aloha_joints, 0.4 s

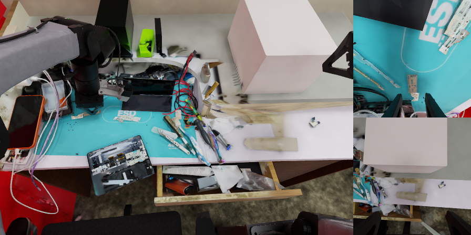R joints -13 77 100 -84 -6 -11, 277 -352 309, 48 1 -88, 0 -100 -1, 92. L joints -21 129 106 -73 -9 60, 390 191 37, -5 20 -98, -99 -15 2, 34. Camera 62 -5 553, 47 -9 -88, -10 -99 5
[-0.370, 2.253, 1.851, -1.279, -0.161, 1.042, 0.37, -0.228, 1.336, 1.739, -1.470, -0.103, -0.198, 1.00]

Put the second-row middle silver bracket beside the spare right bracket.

[-0.372, 2.266, 1.791, -1.205, -0.160, 1.037, 0.37, -0.228, 1.336, 1.739, -1.470, -0.103, -0.198, 1.00]
